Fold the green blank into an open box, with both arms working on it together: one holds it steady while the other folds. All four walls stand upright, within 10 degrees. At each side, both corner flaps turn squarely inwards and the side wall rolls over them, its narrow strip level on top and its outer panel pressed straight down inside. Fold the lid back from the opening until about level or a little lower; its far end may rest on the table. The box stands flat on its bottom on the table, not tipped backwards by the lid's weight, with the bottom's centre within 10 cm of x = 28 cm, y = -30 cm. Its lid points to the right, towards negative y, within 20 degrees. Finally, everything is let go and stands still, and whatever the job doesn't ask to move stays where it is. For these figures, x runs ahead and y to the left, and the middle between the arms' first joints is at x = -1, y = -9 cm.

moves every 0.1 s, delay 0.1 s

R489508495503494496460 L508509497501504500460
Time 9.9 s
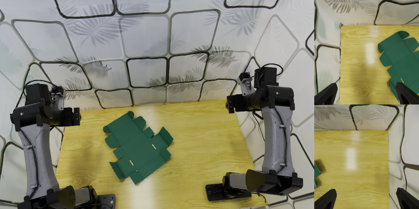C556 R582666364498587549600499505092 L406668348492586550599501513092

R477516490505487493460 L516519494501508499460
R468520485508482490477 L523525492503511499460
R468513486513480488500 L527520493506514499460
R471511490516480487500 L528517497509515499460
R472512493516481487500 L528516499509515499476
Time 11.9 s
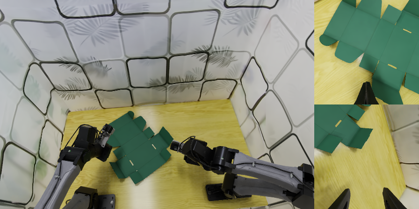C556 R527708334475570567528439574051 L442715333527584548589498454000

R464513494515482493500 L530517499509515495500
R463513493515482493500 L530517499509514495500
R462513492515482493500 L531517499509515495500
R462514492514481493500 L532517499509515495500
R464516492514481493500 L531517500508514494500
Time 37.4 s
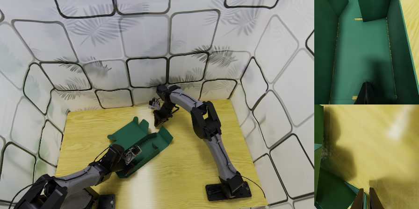C556 R492741377458586471571551549008 L467742328551574543563502423000

R474480489507506508495 L500502498
R479476491508508508500 L499502498
R484476490506509508500 L499502498
R490478487505509507500 L499502499
R494482487503509506500 L499502499
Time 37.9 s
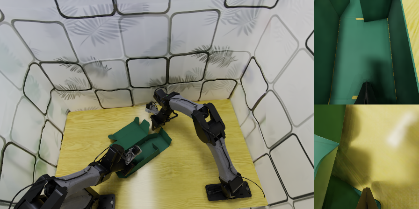C556 R488740372453586480569550553000 L467742328552574543563501422000

R497484485503509506500 L499502499
R498485484502509506500 L499502499
R499487481501509505500 L499502500
R499489481501508505500 L498502500
R499490481501509505500 L498502500
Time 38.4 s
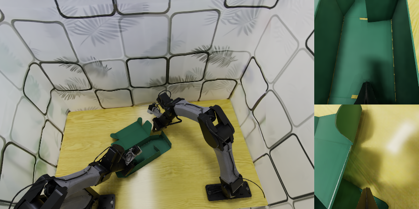C556 R490738369447584489568550553000 L468742327552574542563500422000

R500491481500509505500 L498502500
R500493479500509505500 L498502501
R500494478499509504500 L497502501
R500496476498509504500 L497502501
R500498475497509503500 L497502501
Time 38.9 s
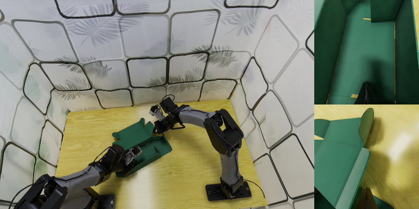C556 R490735366441581499567550555000 L468742327553574542562500422000

R499499474496508502500 L497502501
R498500473494507501500 L497502502
R498501474493506500500 L497502501
R498500476492506499500 L497502502
R500497484494506500500 L497502502
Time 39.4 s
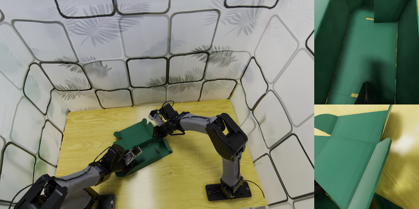C556 R488736359439580500567551554000 L468742327553574542562500422000

R502495489495506501500 L497502502
R502494491495506501500 L497502502
R503494491495506501500 L497502502
R503494491495505501500 L497502502
R502493491496505501500 L497502502
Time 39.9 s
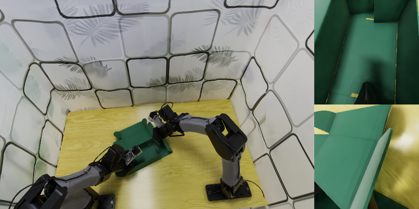C556 R488737358440580501569551552000 L468742327553574542562500422000

R504489493495503500500 L497502502
R505485497495501500500 L497502502
R506481499495499500500 L497502502
R506476502496498501500 L497502502
R504471506497497502500 L497502502
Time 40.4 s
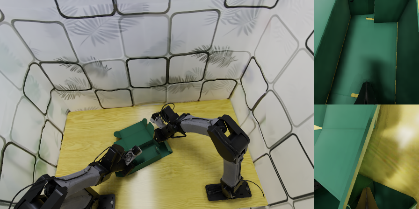C556 R492737354445584496573550547000 L468742327553574542562500421000

R504466511499497504500 L497502502
R503462516500497505500 L497502502
R502460516500496506500 L497502502
R503459516500495506540 L497502502
R504460515500495505540 L497502502
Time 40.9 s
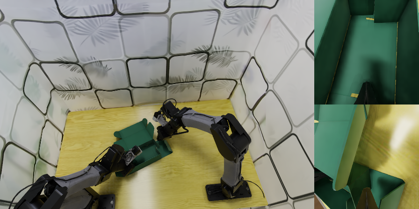C556 R497732356450586490574549545017 L468742327553574542562500421000

R509463515499494504523 L497502502
R516468516499495502500 L497502502
R518471516498494501521 L497502502
R519474515496494501520 L497502502
R521479516494492500510 L497502502
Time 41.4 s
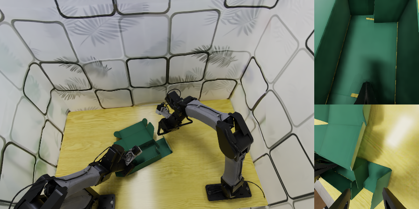C556 R503721361452587486573548548059 L468742327553574542562500421000

R523487516493492499500 L497502502
R519492512493493499500 L497502502
R514500507494494500500 L497502502
R508505505495494500500 L497502502
R505508508496495501500 L497502502
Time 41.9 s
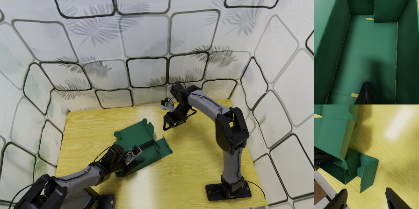C556 R510721363459588476573548550059 L468742327553574542562500421000

R504508511497497501500 L497502502
R504505513499498502500 L497502502
R503503513500498502500 L497502502
R503503514500498502500 L497502502
R503505514500498501500 L497502502
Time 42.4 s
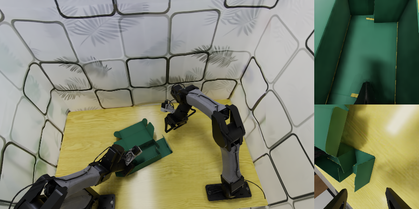C556 R511725363462588470572548551059 L468742327553574542562500421000

R503505514 L497502502
R503503513 L497502502
R502500512 L497502502
R501498512 L497502502
R500498512 L497502502
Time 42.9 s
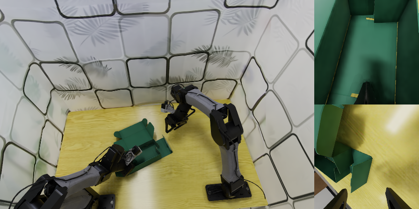C556 R512726364463588469571548551059 L468742327553574542562500421000

R500498512 L497502502
R500498512 L497502502
R500498510 L497502502
R500499505 L497502502
L497502502
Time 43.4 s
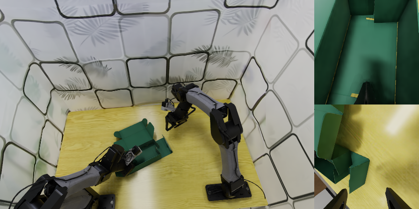C556 R513726367462588471571548551059 L468742327553574542562500421000

L497502502
L497502502
L497502502
L497502502
L497502502
R496498493500503499500 L497502502
R494497486501506497500 L497502502
R492496479502509495500 L497502502
R490493476505511494500 L497502502
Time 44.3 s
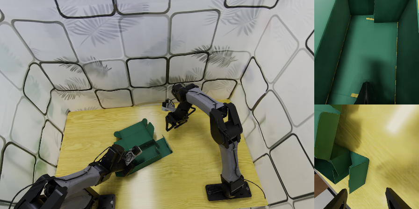C556 R513727365463588469573548548059 L468742327553574542562500421000

R486486476510513493500 L497502502
R486485478513515492500 L497502502
R489498483513512491495 L497502502
R491511490513510490495 L497502502
R496522500510507493492 L497502502
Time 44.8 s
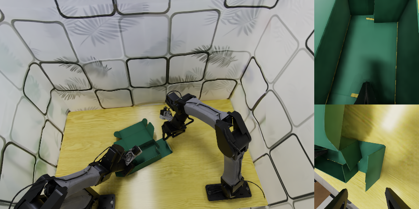C556 R509726351469592476582538542055 L468742327553574542562500421000

R499525505508506497493 L497502502
R504522510507505503492 L497502502
R506521511505504505492 L497502502
R508517512504503507492 L497502502
R503510512504502507492 L497502502
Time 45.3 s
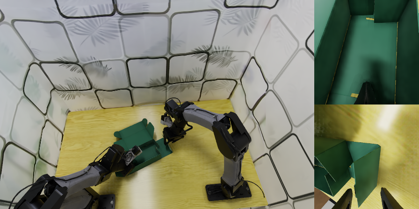C556 R511734350470593478585536539043 L468742327553574542562500421000

R501508508503500508492 L497502502
R501508505502499508492 L497502502
R504510504501500508495 L497502502
R505511503500500508500 L497502502
R505512502500499508500 L497502502
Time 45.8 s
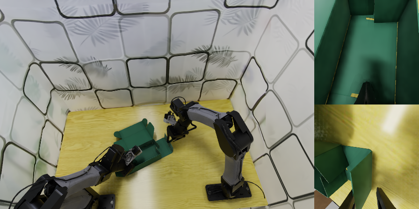C556 R513736353462590477582544536032 L468742327553574542562500421000

R504512502500499508500 L497502502
R503510501500499507500 L497502502
R500507501501499505495 L497502502
R499506500502499503495 L497502502
R498505499502499502492 L497502502
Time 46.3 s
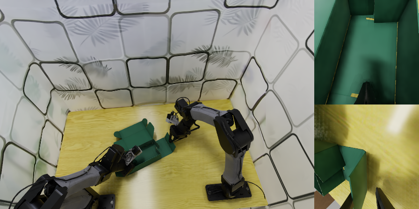C556 R514738354457587475579550536027 L468742327553574542562500421000

R499506500502499502492 L497502502
R499506499502500501492 L497502502
R500505500502500501492 L497502502
R500503500502500501494 L497502502
L497502502
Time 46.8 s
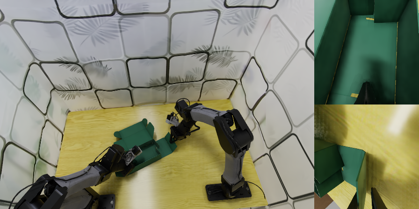C556 R514740353456586475578551536014 L468742327553574542562500421000

R499498501 L497502502
R499497501 L497502502
R500497500 L497502502
R500497500 L497502502
R500497500 L497502502
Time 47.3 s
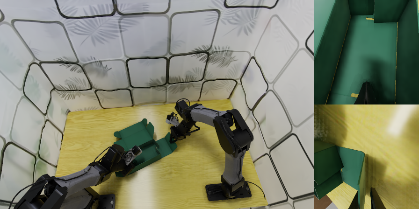C556 R514740354455586476578551537014 L468742327553574542562500421000

R500497500 L497502502
R500498500 L497502502
R500498500 L497502502
R500498500 L497502502
R500498500 L497502502
R500498500 L497502502
R500498500 L497502502
R500498500 L497502502
L497502502
L497502502
L497502502
L497502502
L497502502
R500501499499500499495 L497502502
R499502498499500499495 L497502502
R498495498501500495500 L497502502
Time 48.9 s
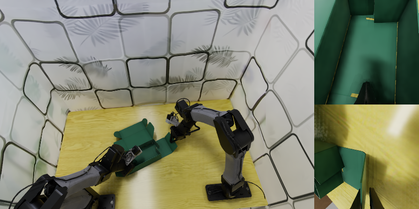C556 R514739354455586477578551537008 L468742327553574542562500421000

R496487497503501491500 L497502502
R495481497505501487500 L497502502
R493476498507501484500 L497502502
R492476500508502483500 L497502502
R491478500508503482500 L497502502
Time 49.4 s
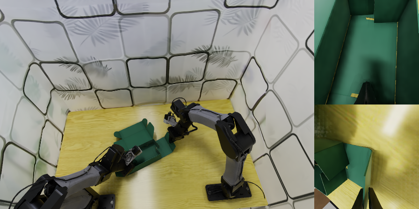C556 R512734352465592481582539541008 L468742327553574542562500421000

R489479499508503483500 L497502502
R486479498508503483500 L497502502
R484481497508503484500 L497502502
R482483496508503484500 L497502502
R481488496508503484500 L497502502
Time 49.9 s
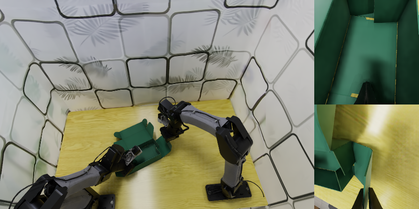C556 R506725349483598491587520545008 L468742327553574542562500421000

R482494496508504483500 L497502502
R485501497507505480500 L497502502
R488506498507506478500 L497502502
R488508498508506478500 L497502502
R488509498509505478500 L497502502
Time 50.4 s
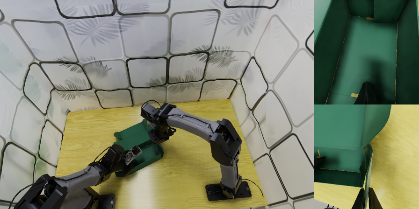C556 R496720344497600498588504547008 L468742327553574542562500421000

R495508501508505483500 L497502502
R501505504506505487500 L497502502
R503491505504504491500 L497502502
R502478505503503492500 L497502502
R505472505502502496505 L497502502
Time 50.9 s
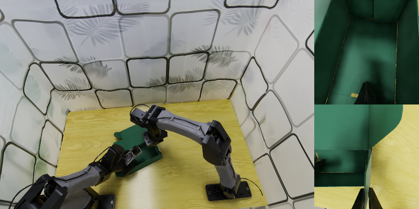C556 R493715344504600503589495544008 L468742327553574542562500421000

R510473503501502498505 L497502502
R521488504497502500511 L497502502
R524493508495501506509 L497502502
R529496513494501511505 L497502502
R525500515494500514500 L497502502
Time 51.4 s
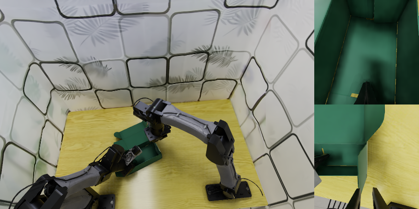C556 R501710345501600498591500542020 L468742327553574542562500421000

R513510514496499514510 L497502502
R505519512497497513510 L497502502
R494524506499497510516 L497502502
R485523504501497507511 L497502502
R474515501503498506512 L497502502
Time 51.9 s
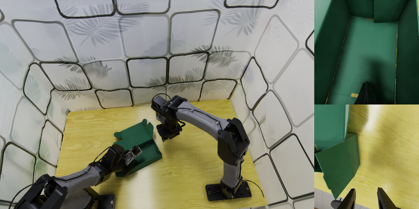C556 R507716347490599489590513541037 L468742327553574542562500421000

R468510498504499504507 L497502502
R467515494503499502500 L497502502
R469521493 L497502502
R475529498502503498500 L497502502
R481535500502504495500 L497502502
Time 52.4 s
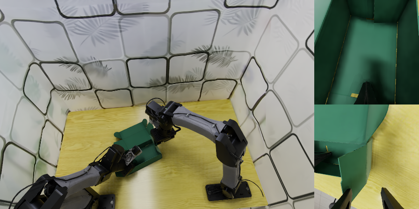C556 R497719343485598492588517545045 L468742327553574542562500421000

R488539502503504492500 L497502502
R493540504504503489500 L497502502
R498540507506503488500 L497502502
R500537508507503488500 L497502502
R502532508506503489500 L497502502
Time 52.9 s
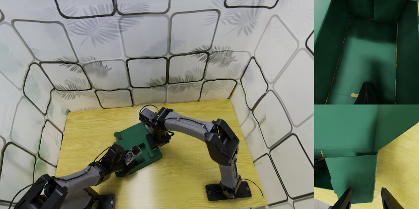C556 R494727342490599493589513545045 L468742327553574542562500421000

R503529509506503489495 L497502502
R504527509506503489495 L497502502
R504526508506502489500 L497502502
R504525507506502489500 L497502502
R505523508506502491495 L497502502
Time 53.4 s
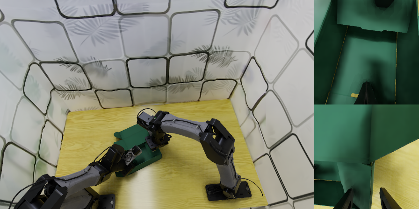C556 R495732343497600497589504545042 L468742327553574542562500421000

R507522509505502493495 L497502502
R507520509504502494492 L497502502
R506518508504502494492 L497502502
R504515508504502494492 L497502502
R505515508504502494492 L497502502
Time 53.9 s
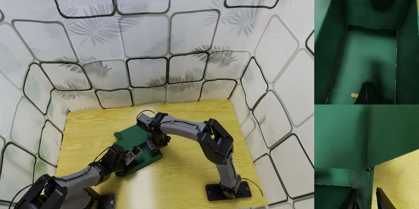C556 R495734343498600498589503545030 L468742327553574542562500421000

R505515507504502494492 L497502502
R505515507504502494492 L497502502
R504514506503502494492 L497502502
R504511504502501496492 L497502502
R503505503501501498493 L497502502
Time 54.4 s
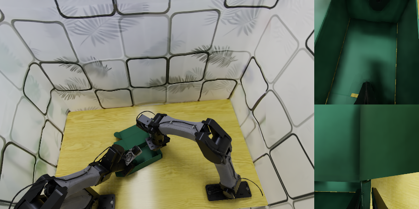C556 R496738344502600500590498544015 L468742327553574542562500421000

R502501502501500499494 L497502502
R503500500501500498495 L497502502
R504500501500500498495 L497502502
R504500501500500498495 L497502502
R504500501500500498495 L497502502
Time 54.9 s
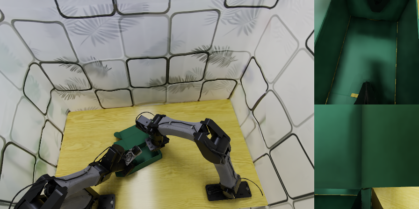C556 R495738344501600501590498543008 L468742327553574542562500421000

R504500501500500498506 L493495500503497498500
R503500501 L490487498505496495500
R503500501 L485483496506494493500
R503500500 L487476498507494491500
R503500500 L492469503508494490500
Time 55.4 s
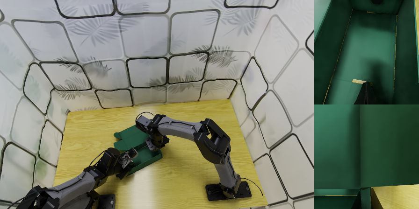C556 R496738345502600502590497543009 L462742322552573544565499424000

R502500499 L496464506509495488500
L499459509510496488500
L500457510510496488500
L500458509509497489500
L500456510508497490500
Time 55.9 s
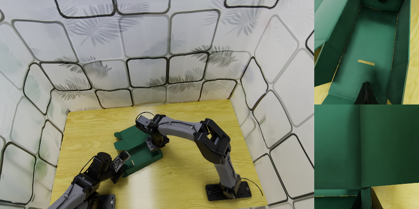C556 R496738345503600502590496543008 L456738319552570548570497429000

L500453512508497491500
L500447515510498491500
L495441519511497492500
L488438521510497493500
L482443529510497495500
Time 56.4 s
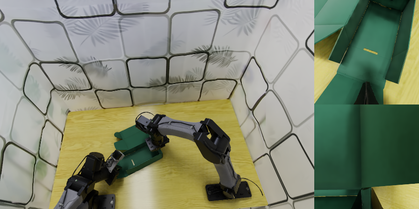C556 R496738345503600502590496543008 L449733317548574547578489438000

L478451535509498497500
L481465541507500498500
L485471548509501498500
L489476557512501497500
L489479567515499497500
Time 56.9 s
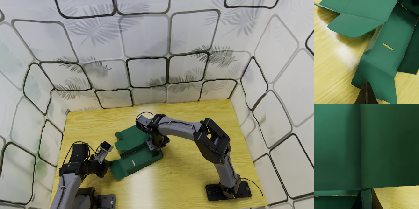C556 R497738345504600502590496543008 L440733321545582536583476450000

L496481566515497496500
L503481560514497496500
L509481554512497496500
L513482551509496496500
L520482550506497496500
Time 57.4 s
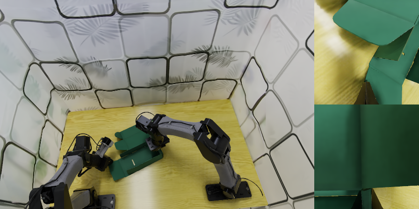C556 R497738345504600502590496543008 L440739326548584524584465458000

L524481549504497497500
L522477546509497498500
L518476542514496499500
L516477533517496499500
L518476528519496499500
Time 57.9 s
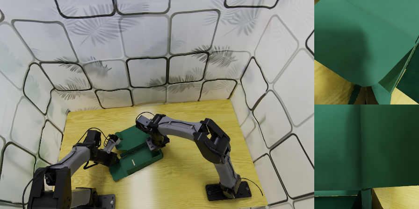C556 R497738345504600502590496543008 L447740326549586513583459463000

L518477524519497498500
L518479521518497498500
L518479525518496498500
L519479527518497497500
L521478532518497496500
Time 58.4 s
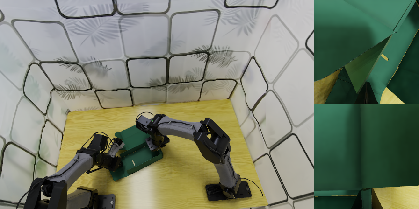C556 R497738345504600502590496543008 L453740321547587514584461463000

L523477535518496496500
L522477537519497495500
L521477538519497495500
L517476539519496494500
L516476538519497494500
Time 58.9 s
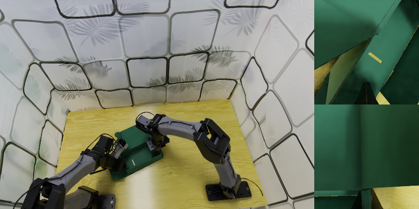C556 R497738345504600502590496543008 L456740321545588514585463463000

L514476537518498494500
L514476536518498494500
L514476536518499494500
L514476536518499494500
L509469530520495491500
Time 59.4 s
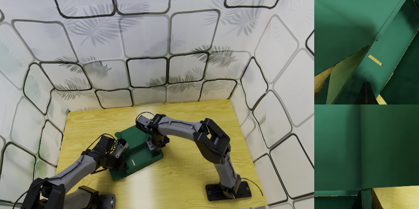C556 R497738345504600502590496543008 L456740322545588517586463464000

L504463522521492490500
L502469517517493491500
L500485511509495495500
L500498507503497498500
L500500507502498499500
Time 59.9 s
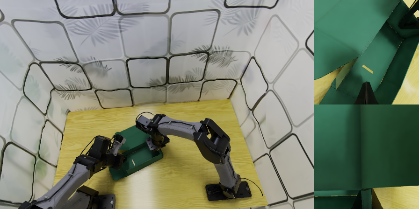C556 R497738345504600502590496543008 L458731326550580533585463462000

L500500507503498499500
L500499507503499499500
L500499507503499499500
L501497508503499499500
L501497507503500499500
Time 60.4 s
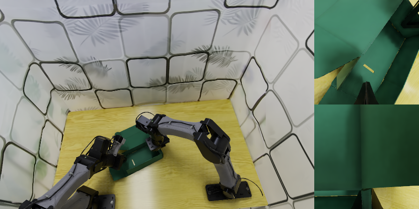C556 R497738345504600502590496543008 L457731326549580534585463464000

L501498505
L501498503
hold
hold
hold
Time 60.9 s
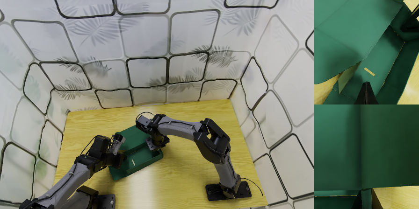C556 R497738345504600502590496543008 L457731328550579536585463463000

hold
L497493495502497497500
L493486490504493495500
L490481484506489492500
L488481478505487491500
L489490465496484490500
L491498455489483488500
